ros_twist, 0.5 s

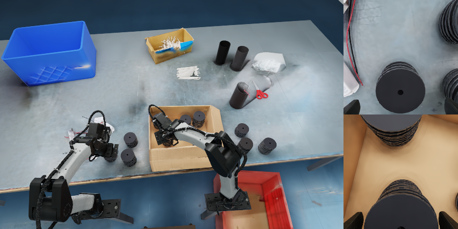R 334 -33 79, 37 11 -92, 30 -95 1, 85. L 263 278 80, 25 -5 -97, -16 -99 1, 93. Camera -125 -37 996, 55 -3 -84, -6 -100 0

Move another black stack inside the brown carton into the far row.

right_twist: {linear: {x: -0.002, y: 0.000, z: -0.003}, angular: {x: -0.01, y: 0.01, z: 0.00}}
right_gripper: {position: 0.079}
left_twist: {linear: {x: 0.000, y: 0.000, z: 0.000}, angular: {x: 0.00, y: 0.00, z: 0.00}}
left_gripper: {position: 0.094}
